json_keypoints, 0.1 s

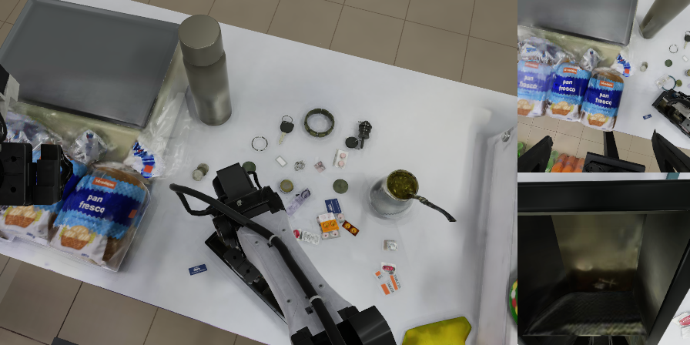R 281 32 16, -4 -6 -100, 89 -46 0, 12. L 254 323 309, 42 9 -90, 25 -97 2, 92. Camera 153 -4 782, 35 11 -93, 30 -96 0
{"right": {"points": [284.9, 39.8, 135.9, 266.6, 39.4, 16.2, 294.6, 25.0, 16.1]}, "left": {"points": [204.1, 311.7, 417.1, 268.3, 268.7, 309.6, 240.3, 376.9, 307.7]}}

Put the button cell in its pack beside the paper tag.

{"right": {"points": [278.5, 40.7, 178.6, 272.4, 48.4, 58.2, 297.3, 36.1, 59.3]}, "left": {"points": [204.0, 311.5, 417.1, 268.2, 268.5, 309.6, 240.4, 376.8, 307.8]}}
